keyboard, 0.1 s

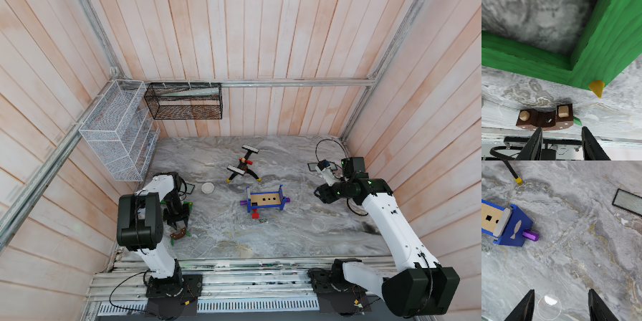R 317 697 409, -23 85 47, 90 0 44, 52. L -257 840 323, 9 93 -35, 96 1 26, 39. Camera 880, 0 78 63, 100 0 0

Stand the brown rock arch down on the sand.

L> f3 s1
